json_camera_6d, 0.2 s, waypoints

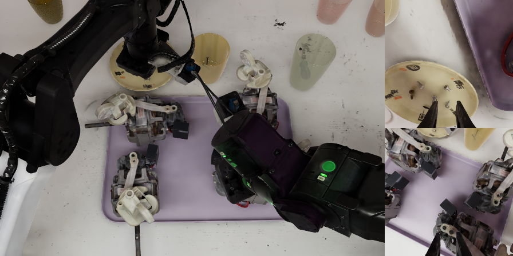R 69 52 633, -25 -9 96, 90 -39 19, 17. L -97 -123 818, -3 34 94, -43 85 -32, 21. Camera 728, 0 -44 -90
{"right": {"position": [0.069, 0.052, 0.633], "rotation": [-0.359, -0.916, -0.181, 0.900, -0.391, 0.191], "gripper": 0.017}, "left": {"position": [-0.097, -0.123, 0.818], "rotation": [0.903, 0.413, -0.120, -0.429, 0.845, -0.319], "gripper": 0.021}}

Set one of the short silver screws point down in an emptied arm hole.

{"right": {"position": [0.071, 0.053, 0.636], "rotation": [-0.362, -0.915, -0.178, 0.899, -0.393, 0.192], "gripper": 0.017}, "left": {"position": [-0.096, -0.121, 0.821], "rotation": [0.903, 0.412, -0.119, -0.428, 0.846, -0.319], "gripper": 0.020}}
